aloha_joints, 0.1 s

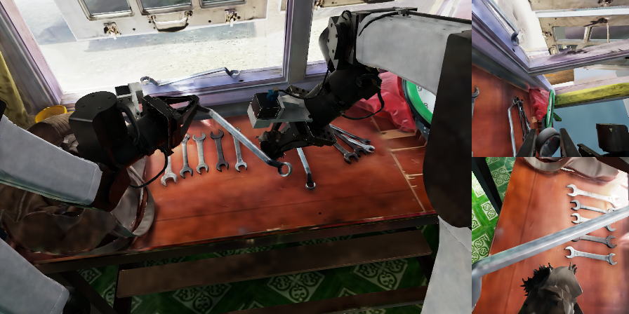R joints 15 109 89 -63 -39 -102, 342 -29 137, -8 63 -77, 89 40 24, 23. L joints -3 90 25 61 27 -76, 397 132 166, 86 -50 -8, -3 -21 98, 23. Camera -63 -49 558, 65 15 -75, 16 -99 -6
[-0.058, 1.578, 0.429, 1.057, 0.473, -1.330, 0.24, 0.258, 1.910, 1.552, -1.098, -0.676, -1.778, 0.25]

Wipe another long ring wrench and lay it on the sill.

[-0.058, 1.578, 0.429, 1.057, 0.473, -1.330, 0.00, 0.265, 1.909, 1.501, -1.073, -0.715, -1.810, 0.00]
